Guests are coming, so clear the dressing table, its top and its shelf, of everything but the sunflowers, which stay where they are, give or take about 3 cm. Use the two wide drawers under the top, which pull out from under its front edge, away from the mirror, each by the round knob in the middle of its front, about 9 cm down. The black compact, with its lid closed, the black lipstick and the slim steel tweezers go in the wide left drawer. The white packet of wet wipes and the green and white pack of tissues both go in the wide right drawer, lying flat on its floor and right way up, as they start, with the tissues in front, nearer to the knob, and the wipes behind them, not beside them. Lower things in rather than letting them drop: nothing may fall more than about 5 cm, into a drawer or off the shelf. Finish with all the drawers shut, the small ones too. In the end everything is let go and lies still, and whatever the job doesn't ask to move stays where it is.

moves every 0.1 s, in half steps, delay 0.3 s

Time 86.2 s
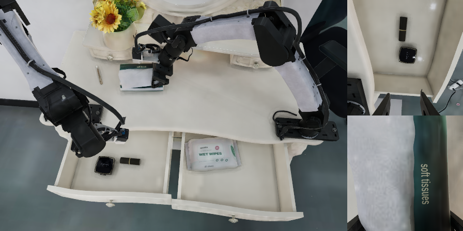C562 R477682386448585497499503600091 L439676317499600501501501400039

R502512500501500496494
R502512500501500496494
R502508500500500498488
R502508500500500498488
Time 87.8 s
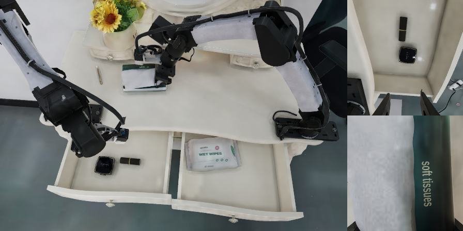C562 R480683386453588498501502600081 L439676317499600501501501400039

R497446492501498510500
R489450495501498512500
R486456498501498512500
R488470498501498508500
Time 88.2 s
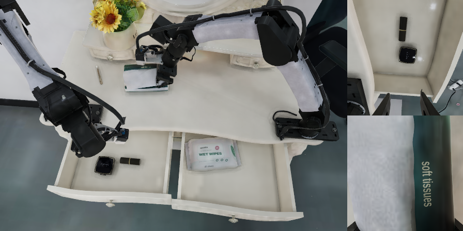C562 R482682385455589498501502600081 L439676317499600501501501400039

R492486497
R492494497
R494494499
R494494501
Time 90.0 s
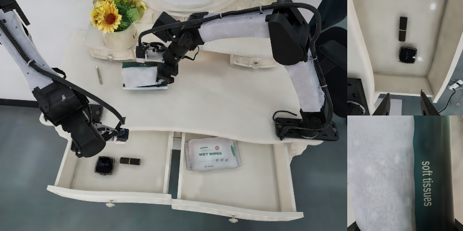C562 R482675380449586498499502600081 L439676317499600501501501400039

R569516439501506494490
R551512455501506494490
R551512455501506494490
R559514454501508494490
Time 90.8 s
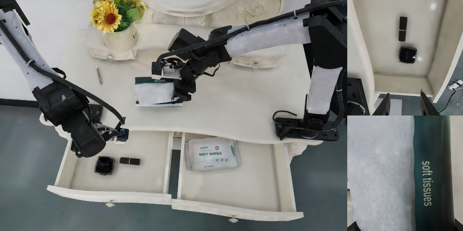C562 R496672361449586498499502600081 L439676317499600501501501400039

R571520441503508492490
R554518461503508494490
R550518466503510496490
R558524461503510494490
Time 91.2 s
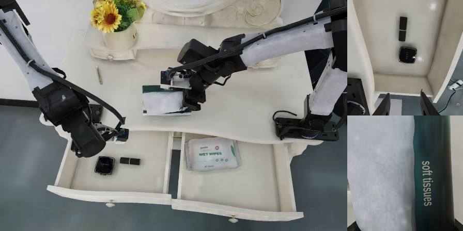C562 R502671351448586498499502600081 L439676317499600501501501400039

R570526445503508492490
R552522463503508494490
R550522466503510494490
R556528463505512493490
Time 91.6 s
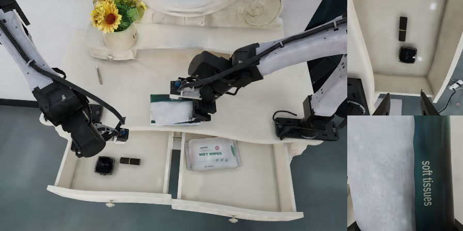C562 R509670342448585497499502600081 L439676317499600501501501400039

R564530448505510493490
R551526469505510493490
R547526474505512493490
R554530467507512493490
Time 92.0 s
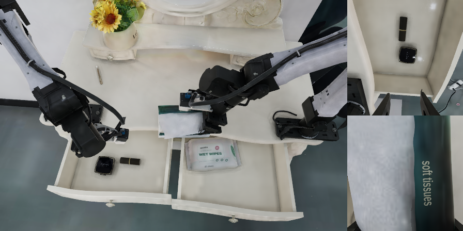C562 R516670331448585496498503600081 L439676317499600501501501400039

R564534450507510493490
R551532473507512493490
R552532479507514493490
R557534475509514491490
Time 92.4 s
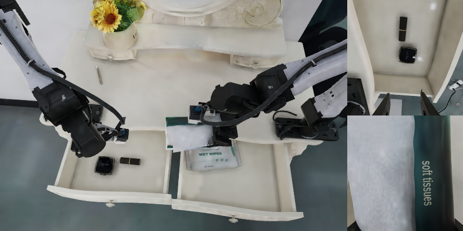C562 R521670321447585495497504600081 L439676317499600501501501400039

R565536460509512491490
R548532482509512493490
R547532486511514495490 L509502511501490496500
R552534479511514495490 L517502522503480492500
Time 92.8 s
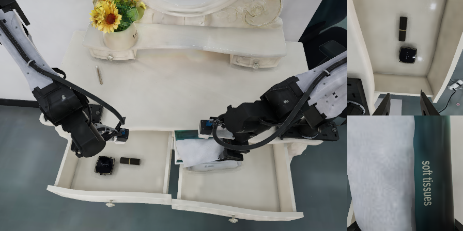C562 R528671310448585494497505600081 L439676317499600501501501400039

R562538464511512495490 L522504533505472489500
R545534488512514497490 L520504532507476489500
R536552500512516497490 L525506535508474487500
R534572500516516496490 L529506539508468485500
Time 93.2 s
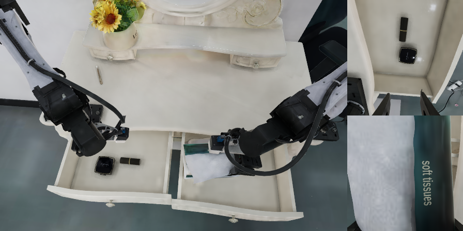C562 R535672300449586493496505600081 L439676318499600501504501400039

R537582493516514496490 L532506542508466483500
R529600506516514496490 L534506544510464481500
R519608524516514498490 L536508548512462480500
R517602536520512496490 L532506544510464481500
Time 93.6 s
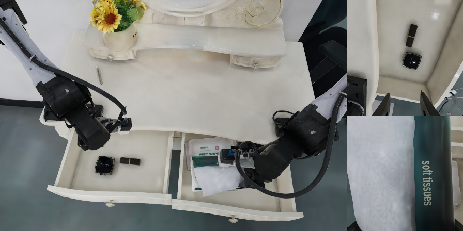C562 R540676292449586493497507600080 L442676322503600503517503402039

R521606540521510493490 L532506548512462480496
R515608536518508496490 L532504550512460480500
R517598540520506496490 L530506547512464482500
R524602547521506493490 L527506551512460480500
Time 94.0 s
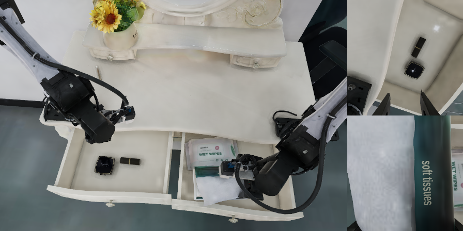C562 R541688289449586493500508600080 L446677328510599508534504406038

R530614547521502489490 L526506559514454480500
R538624544520500485490 L525504567518448480500
R539618541518498486490 L523504570518446480500
R533594540517498490490 L515506573520446479500
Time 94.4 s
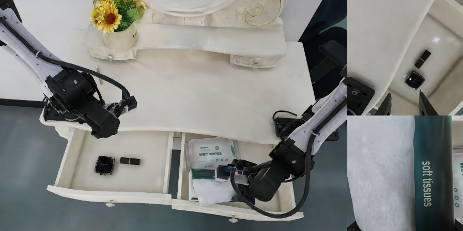C562 R538698288445583496504508600080 L449678334515598514550504414036

R532580542517500492490 L509506575522446481500
R532556542517500492490 L505504576522446481500
R530540543517500492490 L501502576522444483500
R527530541517500494490 L492504578524444485500
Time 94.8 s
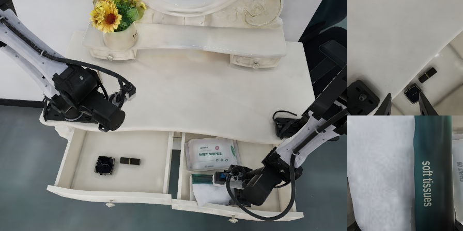C562 R540712288447585496503507600080 L451678343517595525571506430036

R525528541518500496490 L486504578525444487500
R525528541518500496490 L480506581527446491500
R525526541518500496490 L478504581527446493500
R521520538516500496490 L474504582527446493500
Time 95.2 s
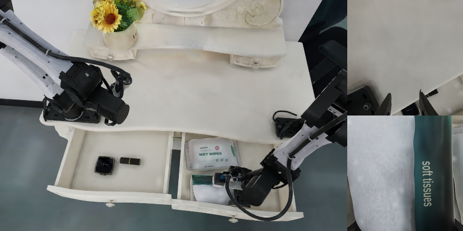C562 R540715289448586496503507600080 L451679353516592536587504452036

R509510525512500499490 L470504580525446493500
R506506519508500499514 L460504584526448495500
R506506517508500499512 L454504582526448497500
R506506513506500499508 L444504582524452497500
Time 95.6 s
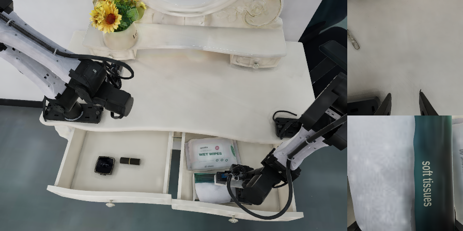C562 R543717291450587499503503600080 L447679364507588548598504478036

R503504506 L437502580522454497500
L449500563518466498500
L449498561518468498500
L444500565518468498500
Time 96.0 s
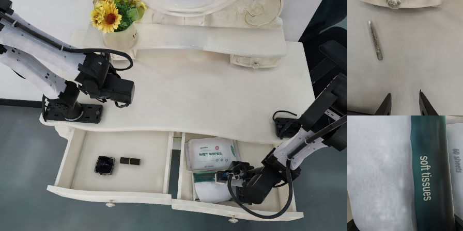C562 R543718293449586502503499600091 L439681376492583555600504507036

L445500559516472500500
R522498497 L465498539513488504500
R542496497 L481496523509498507500
R556492495 L490496515507502507500
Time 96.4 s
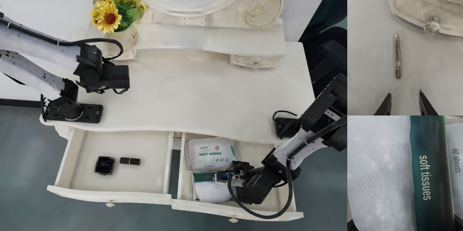C562 R543718294449586502503499600091 L430681385483581556595500530036

R557486491494504501500 L492498513507502505500
R551468486490506501500 L493498511507502505500
R546454484490506503500 L491498511507500505500
R520426481487508506500 L493498509506500503500
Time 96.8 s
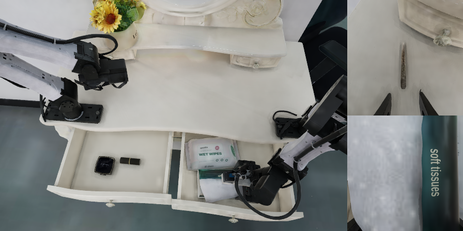C562 R550719295451587504500496600091 L428681387480580557594500533036

R496408480487508508500 L495498505
R481406476485508510500 L496498502
R476406471483506510500
R472404467483504510500
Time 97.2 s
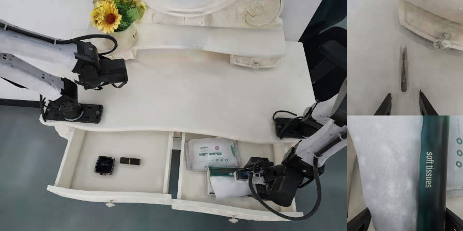C562 R559713296453588506500493600091 L427681388479578559594500533036

R471404465483504510500
R473426465483504510500
R476436469485504508500
R479440476489504505500
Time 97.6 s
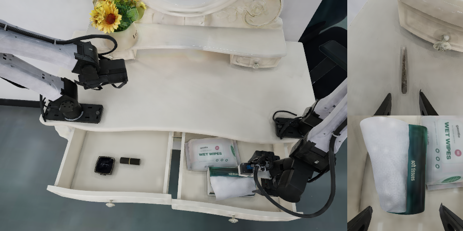C562 R559701297453588507501493600091 L427681389479577560594500533036

R479438474487504508500
R476440473485504508500
R479446476485504508500
R479450478487504508500
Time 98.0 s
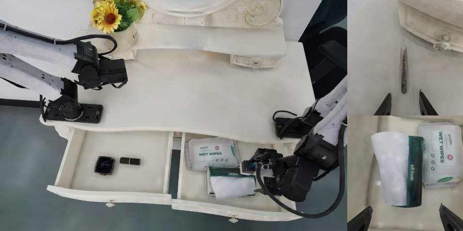C562 R559694296453588506501493600091 L427681389479577560594500533036

R479452478487504508500
R479452478487504508500
R479452480487504508500
R479456480487504508500
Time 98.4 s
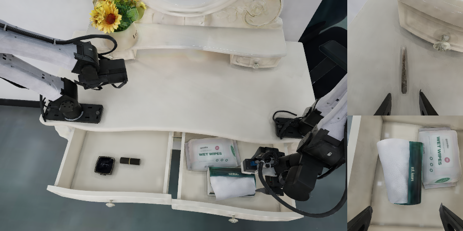C562 R558690296452588506501494600091 L427681389479577560594500533036

R479462480487504508500
R481466480489502505500
R482468482489502505500
R481468480489502505500
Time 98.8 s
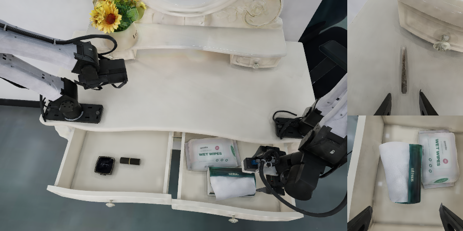C562 R558688295452587505501495600091 L427681389479577560594500533036

R481468480489502505500
R488474483491502505500
R495486491494500503500
R500496496
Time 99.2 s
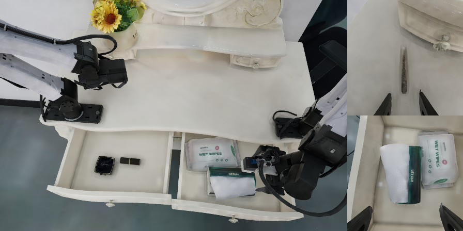C562 R557686295451587504502496600091 L427681389479577560594500533036

hold
hold
R481502476506502497478 L499508506
R460502455511504495478 L494516515
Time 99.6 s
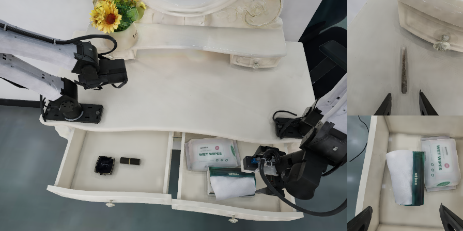C562 R556683293449586502502499600091 L427681389479577560594500533036

R446508440517504494490 L490520519
R461512463516504496500 L490514513499502506500
R459512465518506498478 L492514515497504506495
R455512461520506498478 L492518519499502504495
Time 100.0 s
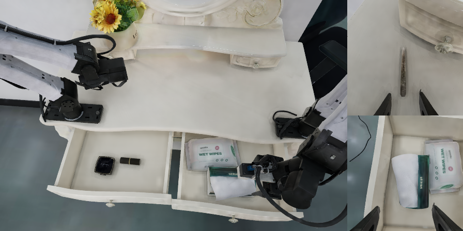C562 R552682287451587504502496600070 L426683390480578560594498535036

R443514447522506497489 L486522520497502506500
R457514465516506500500 L487516512497504508500
R457514463516506500477 L491514507497506508500
R453514462522508499477 L493514507497506506500
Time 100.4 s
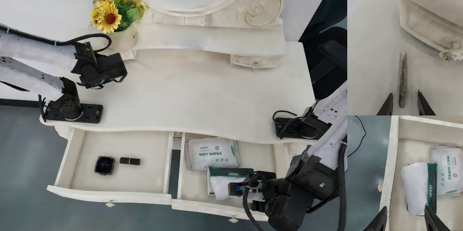C562 R544683279455588512502487599049 L426685393480578560593496536032

R441516445522508499490 L493516509497504506500
R457518463516506500500 L493512507497502506500
R457522463518506500481 L495512505497502506500
R453524460522506497481 L495514505497502506500
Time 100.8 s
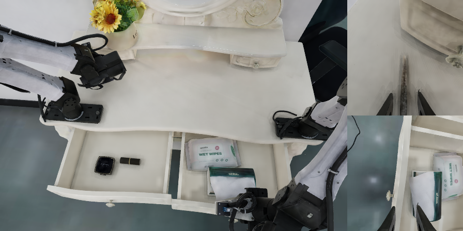C562 R537683270457588521503478598026 L424687395480578560593497536032

R441532447524508499493 L495516505497502504500
R456560471528508497495 L494512503497502504500
R469584492528508497495 L496508499497504504500
R483578510524506497500 L495508495495502505500
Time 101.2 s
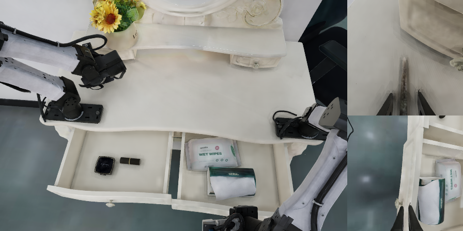C562 R529684262461587530504469595005 L424689396479577560593498536032

R493584523524506497500 L495508495495502505500
R496584529524506497500 L495508495497502504500
R497572527520506500500 L495508495497502504500
R500580534522506497500 L495508495496500502469
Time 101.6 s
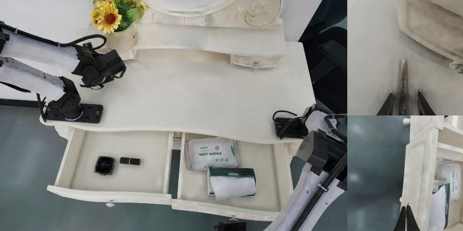C562 R525694258465584541504458590000 L424689397479577560594498535032

R501584540524506495500 L497508494496500502469
R500570534520506498500 L501506496496500499491
R505558556518504498500 L503506496496500499492
R507540570512504500500 L503506496496500499492
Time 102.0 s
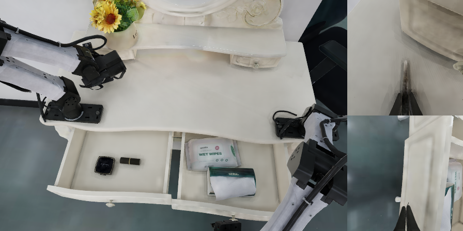C562 R524703261468581548504450587000 L423689397477576561594501535009

R510528594520506498500 L503506496496500499492
R508504600523508493500 L504504498
R503488590524508495500 L506504497
R503490606529510490500 L504504498
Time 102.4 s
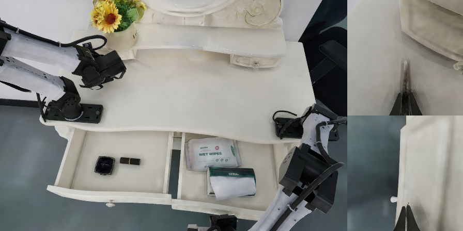C562 R525714269472579555505444583000 L423689397477576561594501535009

R507492618537512487500 L504504498
R507492620539512487500 L504504498
R507496622541510489500 L503498496
R509502624543510487500 L503488496
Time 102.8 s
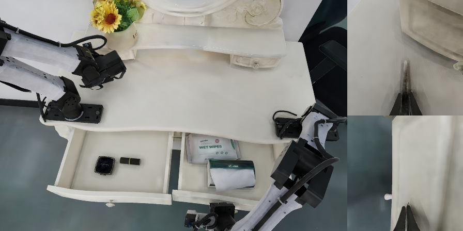C562 R526714279479576561507439579000 L423689397477576561594501535009

R513506621543510487500 L506482497
R516512627544510484500 L515472492497500494492
R520518630546510482500 L529464488501500490492
R520518627546510482500 L537458489504498485492
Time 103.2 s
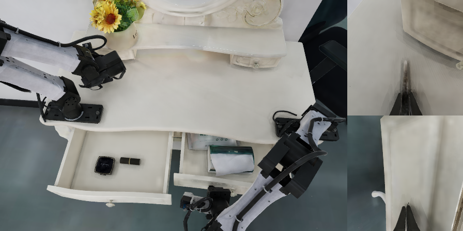C562 R526711293489569572508429570000 L422689396476576560594503535009

R520516627544508484500 L545450492510496483492
R520516625540508485500 L547446490512494482492
R520514610536506485500 L545450490512492480492
R519514606529502488500 L538462499512490480492
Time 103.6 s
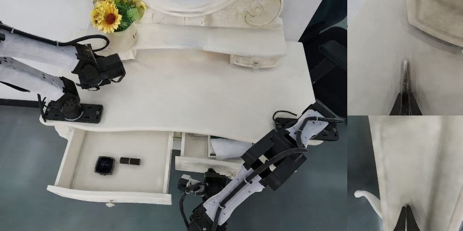C562 R527711308501558582506418557000 L421687392473579555594509532009

R519512604523498491500 L531472506512492482492
R519510590517496494500 L525478509510494487492
R515502575513496492500 L521478509509496489492
R511494555509494495500 L522478511509498491492
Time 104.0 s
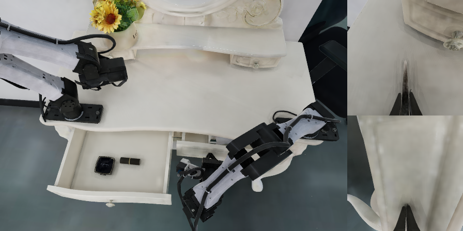C562 R528712322508547588505412547000 L424683389475579556594506533009

R507492543506494497500 L522478511509498491492
R507492541506494497500 L517480510507498493492
R507490543508496497500 L509486509505500495492
R507490537508496497500 L505492505
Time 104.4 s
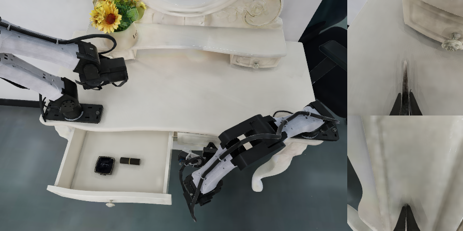C562 R530714332509544589504410544000 L426682389476579557594503534009

R506490530508494497500 L502496504
R505490522506494497500 L502496504
R504490520508494497500
R503488494508496497500
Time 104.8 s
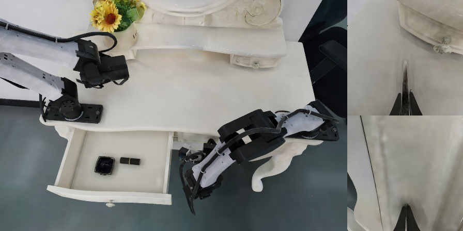C562 R530714336509544589504410544000 L427681390478578558594501535009

R500486472508496499500
R497486456506496499500
R497502460503496506500
R505512459
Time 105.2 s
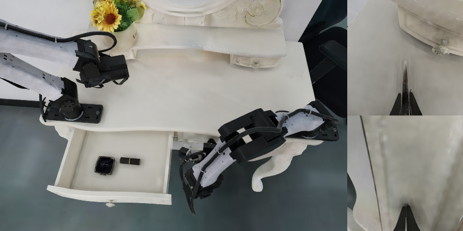C562 R530713336510543590502410543000 L427680390478578559594500535009

R512516464
R511518462
R514522464
R516522468
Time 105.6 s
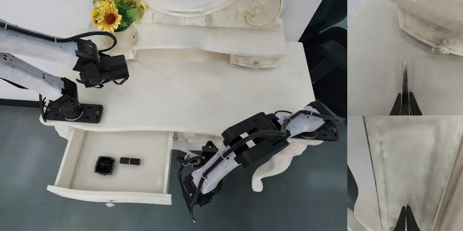C562 R528709331507542590503409542000 L427680390478578559594500535009

R517522472
R517522474
R517522474
R517522476
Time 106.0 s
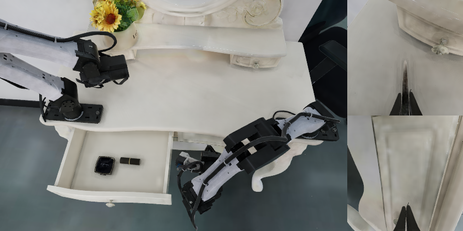C562 R527709327506542590503409542000 L427680390478578559594500534009

R518522480503502496540
R518522486503502496540
R519524490502502498540
R519522490502502498525
